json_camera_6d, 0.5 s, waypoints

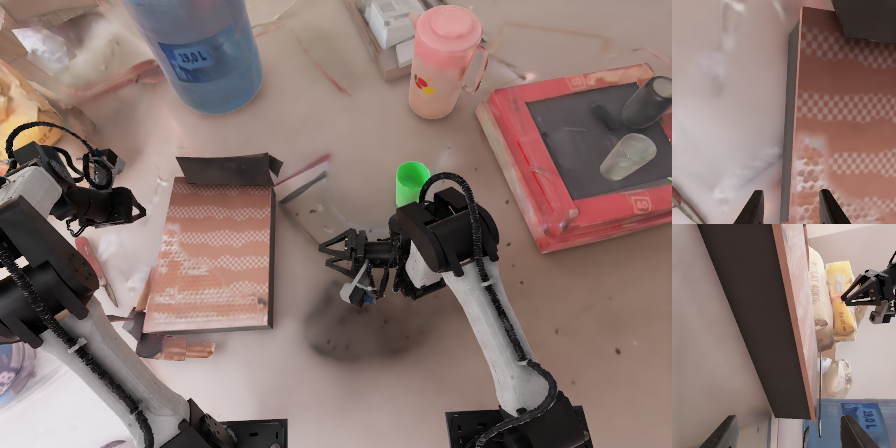R -18 69 873, -97 3 22, -20 -57 -80, 61. L -423 -23 840, 21 10 97, 97 -12 -20, 33. Camera 911, -5 -41 -91
{"right": {"position": [-0.018, 0.069, 0.873], "rotation": [-0.098, 0.824, -0.558, -0.201, -0.566, -0.800], "gripper": 0.061}, "left": {"position": [-0.423, -0.023, 0.840], "rotation": [-0.100, -0.987, 0.127, 0.972, -0.124, -0.200], "gripper": 0.033}}

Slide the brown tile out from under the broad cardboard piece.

{"right": {"position": [-0.018, 0.069, 0.873], "rotation": [-0.095, 0.824, -0.558, -0.202, -0.565, -0.800], "gripper": 0.060}, "left": {"position": [-0.405, -0.005, 0.876], "rotation": [-0.051, -0.981, 0.189, 0.964, -0.098, -0.249], "gripper": 0.028}}
